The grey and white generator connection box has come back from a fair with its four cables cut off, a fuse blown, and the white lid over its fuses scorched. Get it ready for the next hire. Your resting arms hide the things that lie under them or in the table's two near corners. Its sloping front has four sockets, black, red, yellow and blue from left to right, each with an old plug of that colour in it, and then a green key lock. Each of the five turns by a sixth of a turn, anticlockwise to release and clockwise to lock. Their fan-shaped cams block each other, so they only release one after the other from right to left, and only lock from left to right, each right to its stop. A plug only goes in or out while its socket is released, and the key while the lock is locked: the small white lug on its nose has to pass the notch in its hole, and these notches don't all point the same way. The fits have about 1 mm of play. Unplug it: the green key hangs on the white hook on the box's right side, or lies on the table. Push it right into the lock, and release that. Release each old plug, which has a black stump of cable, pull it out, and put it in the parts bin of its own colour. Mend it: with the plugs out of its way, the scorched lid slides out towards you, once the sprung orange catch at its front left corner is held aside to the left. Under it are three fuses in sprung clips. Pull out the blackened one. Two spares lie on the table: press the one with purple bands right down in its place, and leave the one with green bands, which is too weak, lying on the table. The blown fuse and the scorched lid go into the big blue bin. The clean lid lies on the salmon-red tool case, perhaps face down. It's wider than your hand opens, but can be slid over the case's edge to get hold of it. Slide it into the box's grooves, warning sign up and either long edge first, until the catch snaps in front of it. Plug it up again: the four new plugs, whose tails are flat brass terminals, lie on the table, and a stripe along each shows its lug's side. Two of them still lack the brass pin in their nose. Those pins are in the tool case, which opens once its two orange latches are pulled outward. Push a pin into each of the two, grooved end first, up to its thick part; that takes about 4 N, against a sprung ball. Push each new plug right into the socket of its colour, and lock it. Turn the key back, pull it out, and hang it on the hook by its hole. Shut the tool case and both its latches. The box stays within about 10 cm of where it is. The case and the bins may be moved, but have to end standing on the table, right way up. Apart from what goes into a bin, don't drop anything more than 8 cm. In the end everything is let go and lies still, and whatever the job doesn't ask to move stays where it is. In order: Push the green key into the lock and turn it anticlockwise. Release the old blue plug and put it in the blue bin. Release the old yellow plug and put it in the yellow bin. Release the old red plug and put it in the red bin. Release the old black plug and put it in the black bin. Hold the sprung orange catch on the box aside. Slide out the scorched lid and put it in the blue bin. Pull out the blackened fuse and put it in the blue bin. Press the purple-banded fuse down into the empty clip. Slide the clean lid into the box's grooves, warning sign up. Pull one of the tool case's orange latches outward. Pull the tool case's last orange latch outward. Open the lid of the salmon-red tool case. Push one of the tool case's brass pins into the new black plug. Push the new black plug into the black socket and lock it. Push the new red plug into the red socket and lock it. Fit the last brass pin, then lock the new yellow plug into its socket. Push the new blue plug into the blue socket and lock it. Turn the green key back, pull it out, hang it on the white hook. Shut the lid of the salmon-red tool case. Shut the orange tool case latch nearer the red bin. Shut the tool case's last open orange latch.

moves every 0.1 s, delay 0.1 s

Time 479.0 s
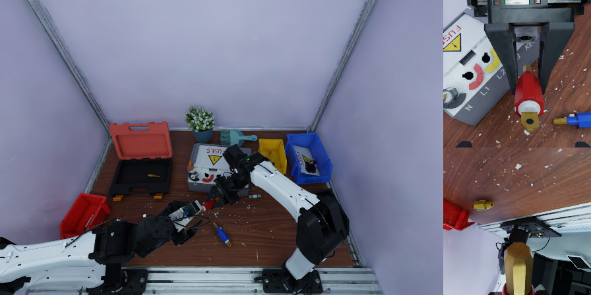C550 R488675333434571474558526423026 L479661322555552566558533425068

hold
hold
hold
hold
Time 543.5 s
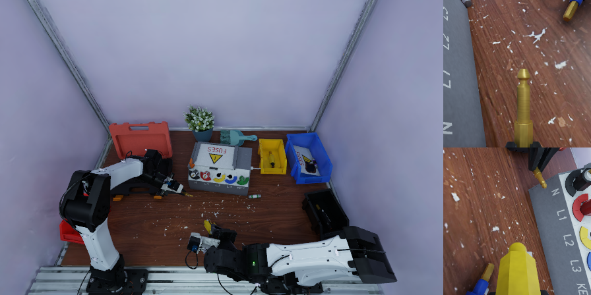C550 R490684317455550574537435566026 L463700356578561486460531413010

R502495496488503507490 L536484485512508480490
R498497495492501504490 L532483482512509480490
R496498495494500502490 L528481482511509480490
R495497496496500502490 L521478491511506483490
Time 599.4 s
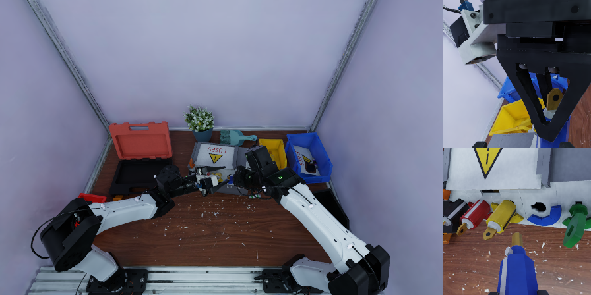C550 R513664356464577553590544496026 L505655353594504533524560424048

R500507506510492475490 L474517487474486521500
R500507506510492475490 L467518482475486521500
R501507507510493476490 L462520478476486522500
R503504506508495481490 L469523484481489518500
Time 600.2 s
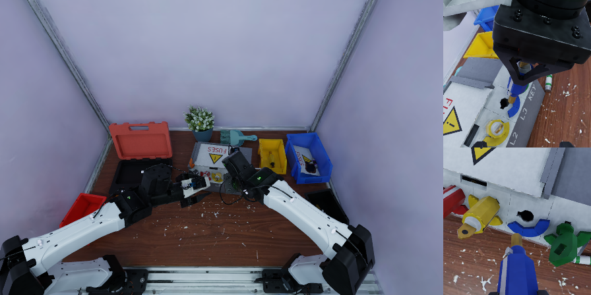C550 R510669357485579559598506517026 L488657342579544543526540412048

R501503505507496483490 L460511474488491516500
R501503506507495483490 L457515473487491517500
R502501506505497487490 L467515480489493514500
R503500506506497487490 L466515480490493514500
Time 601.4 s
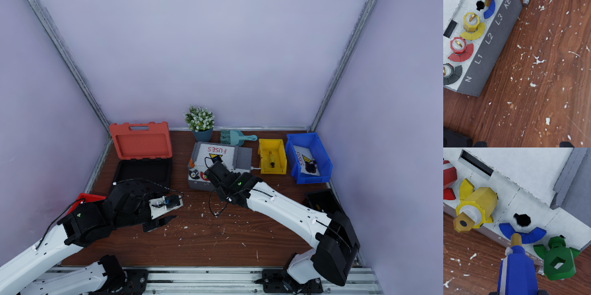C550 R508674357502575566590470532026 L461661324555572542529532410048

R502497506505499493490 L482506490496497507500
R502497505504500494490 L485506491496497507500
R502499505504500494490 L486505493497497506500
R500501505505499491490 L490503495497498505500
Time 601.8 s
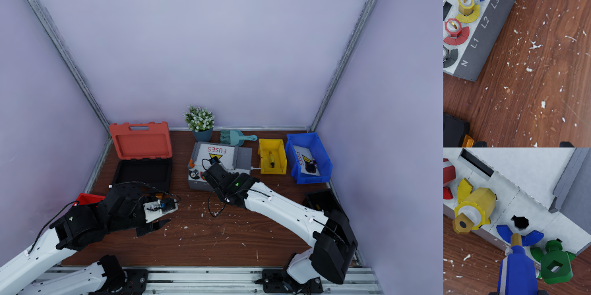C550 R507674358504574567588465533026 L457662321551575542529531409048

R498503505506497487490 L492502497498498504500
R498504505507496485490 L494501498498498503500
R500503505505498488490 L495502499498498503500
R503500505505500492490 L496501499498499502500
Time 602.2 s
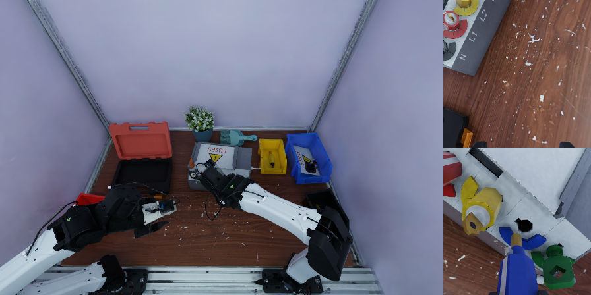C550 R506675358507571570582456536026 L455662321549577541529530409048

R505499504504501495490 L496501499
R505499504503501496490 L497501500
R504500503502502496490 L498501500
R505500502502502496490
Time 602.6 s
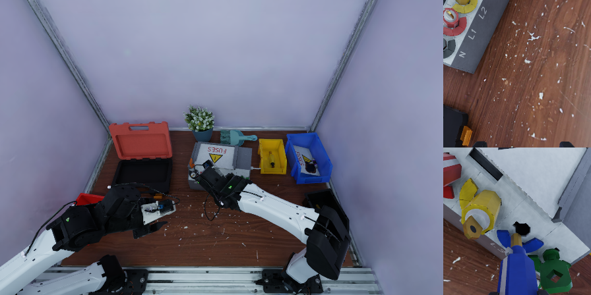C550 R505675359508570571581453536026 L455662320549577541529530409048

R504501502502502497490
R503501501
R502501500
R501502500
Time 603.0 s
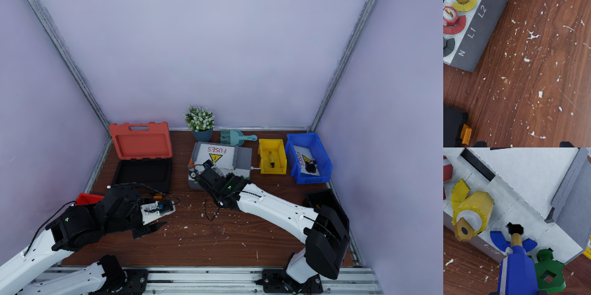C550 R506675359511568573580450534026 L454662320548578541529530409048

R501502499
R500502499
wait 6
R501503502499498498490
R501504504500496496490
R500505506500495494490
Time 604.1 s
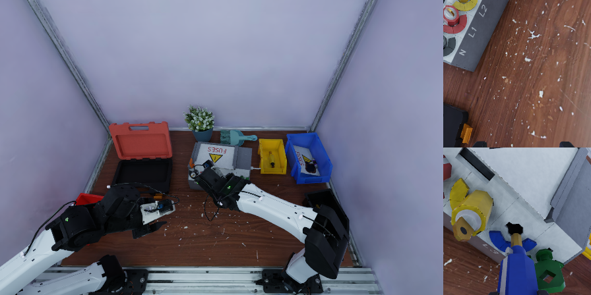C550 R506675359512568573579449535026 L454662320548578541529530409048

R499504506500496496490
R498501506501497498490
R499499505
R500498504
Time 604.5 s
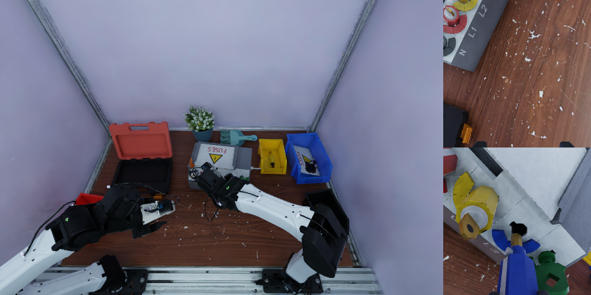C550 R506677360512568572575446538026 L454662320548578541529530409048

R501498504
R501498504
R501498505
R500499504
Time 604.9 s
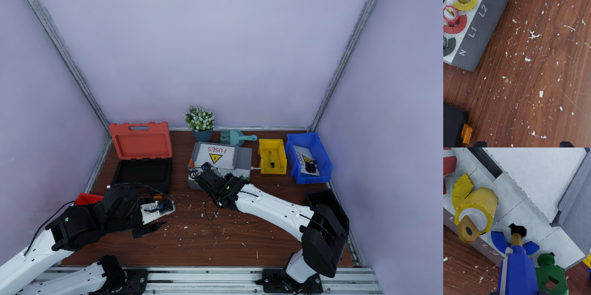C550 R506677360512568573575446538026 L454662320548578541529530409048

R500501504
R500502503
R500504504
R499505506
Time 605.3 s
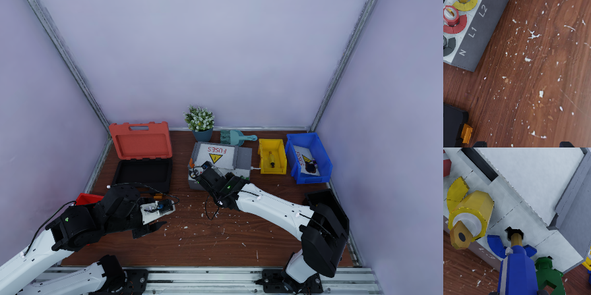C550 R507677362512567573575446538026 L454662320548578541529530409048

R499505505
R498507505
R499508506
R499507505
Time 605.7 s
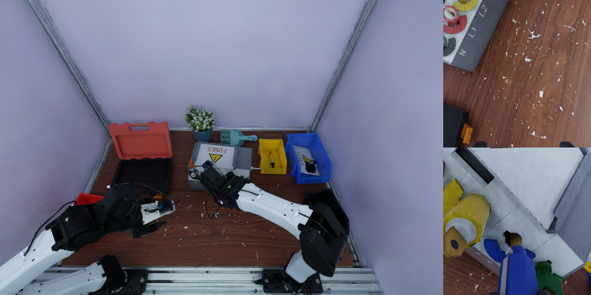C550 R507678363512567574575445537026 L454662320548578541529530409048

R499507506
R498507506
R498507505
R498506503
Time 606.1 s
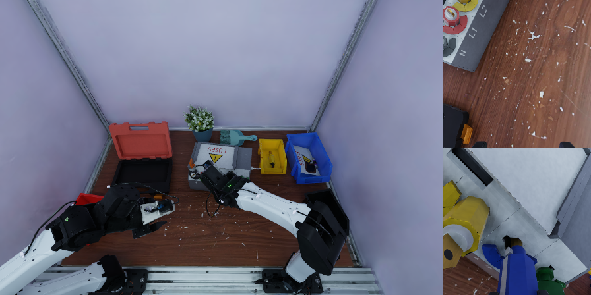C550 R507680365512567574575445537026 L454662320548577541529530409048

R498504502
R498502501
R498502501
R498503501
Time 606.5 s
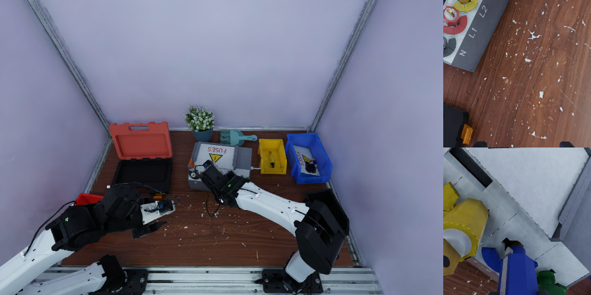C550 R507680365512567574575445537026 L454662320548577541529530409048

R499503501
R499503501
R499503502
R499502501
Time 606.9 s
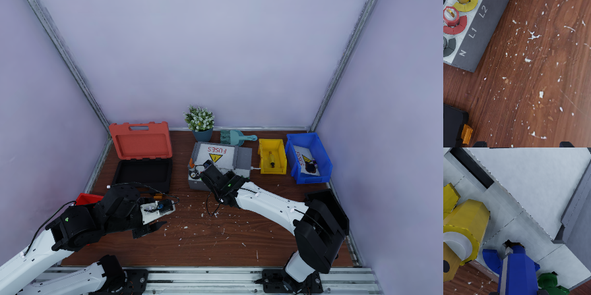C550 R507681366512567573575446538026 L454662320548577541529530409048

hold
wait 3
R500502501
R500503502
R501504504
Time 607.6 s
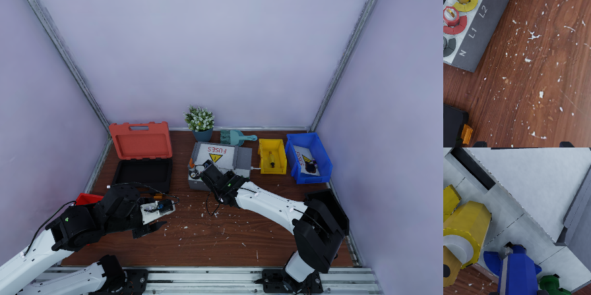C550 R507682366511567573575446538026 L454662320548577541529530409048

R501505506
R501506507
R500506507
R500506506
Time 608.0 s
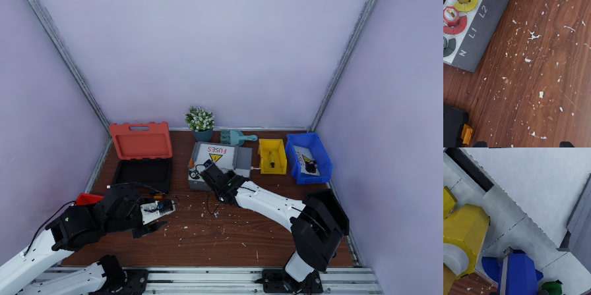C550 R507683368511567573575446538026 L454662320548577541529530409049

R501506506
R501504504
R500502503
R500502502
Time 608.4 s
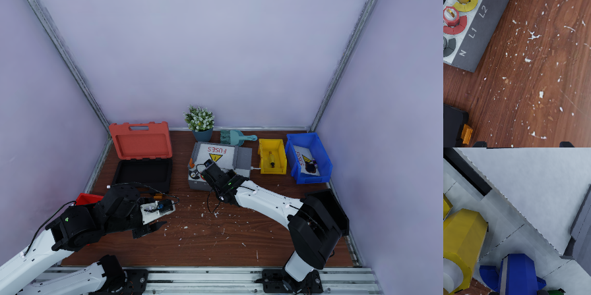C550 R507685369511567573575446538026 L454662320548577541529530409049

R500500500
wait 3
R500500500501512513490
R500500500503524525490
R501500501504535537490
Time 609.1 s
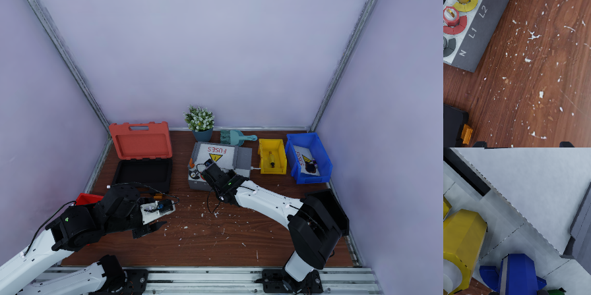C550 R508685369511567573579449535026 L454662320548577541529530409049

R501500501505541543490
R501500501505544546490
R501500501505545547490
R501500501504537538490
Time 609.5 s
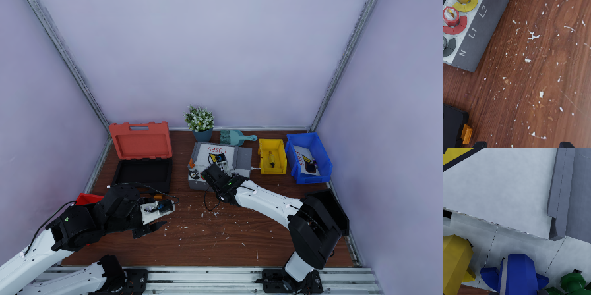C550 R508685369513568573598481500026 L454662320548577541529530409049

R501500501503529528490
R501500501502521521490
R501500501502517517490
R501500501501515514490
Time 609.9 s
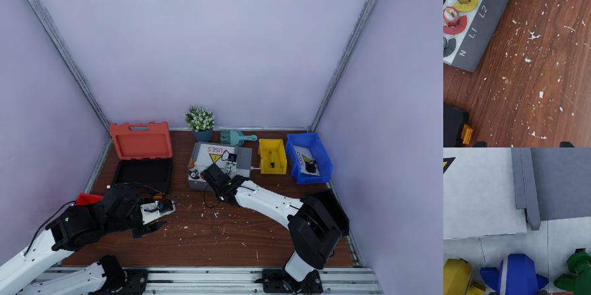C550 R508685369514568572596508474026 L454662320548577541529530409049

R501500501501515514490
R501500501501514513490
R501500501501514513490
R501500501500511509490
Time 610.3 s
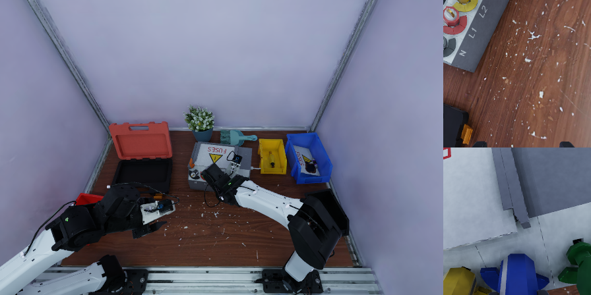C550 R508685369514568572590521463026 L454662320548577541529530409049

R501500501500507506490
R500500500500500500490
hold
hold
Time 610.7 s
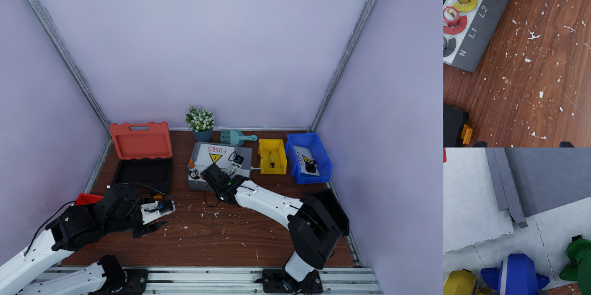C550 R508685369514568572589523460026 L454662320548577541529530409049

hold
hold
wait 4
R500500500500501501517
R500500500500501500517
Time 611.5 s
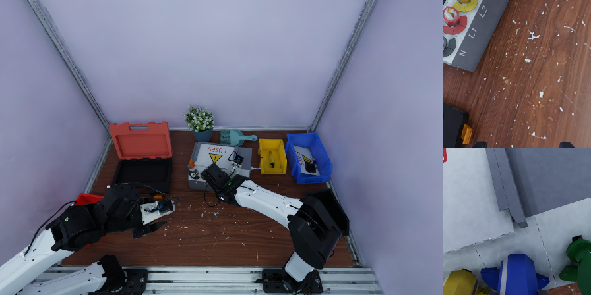C550 R508685369514568572589523460027 L454662320548577541529530409049

R500500500500500500512
hold
R501501499
R501501499
R501501499
R501501499
R499489485
R497476471
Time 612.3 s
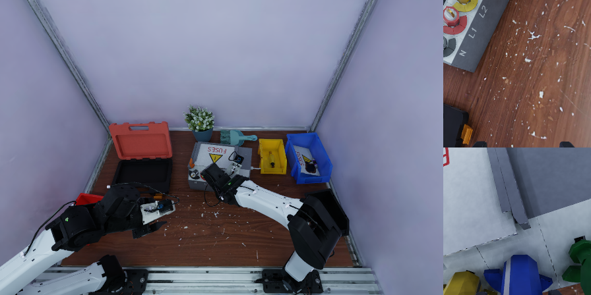C550 R508685369514568572588524460041 L454662320548577541529530409049

R499468466499495495500
R500458468501492492500
R508462480502489488500
R511472487501486483500
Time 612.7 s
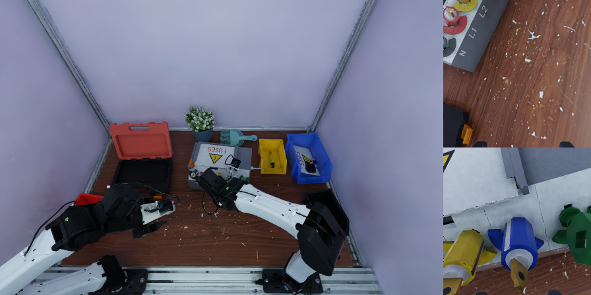C550 R506680360512570570592519465041 L454662320548577541529530409049

R512481490500484480500
R510483492500482479500
R509481492500481480500
R508480492500480480500
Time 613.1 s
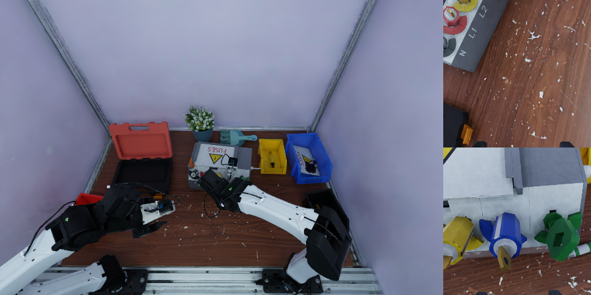C550 R509677357514570570598502478041 L454662320548577541529530409049

R508480492500479480500
R508481492500479480500
R508482492500479480500
R508483492500479480500
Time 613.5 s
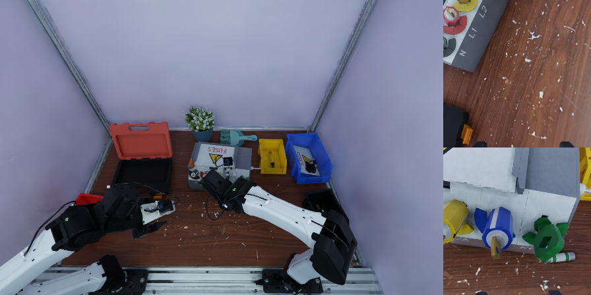C550 R511674355514570570599484497041 L454662320548577541529530409049

R508485492500479479500
R509487491500479479500
R510488492499479479500
R511489493499480479500
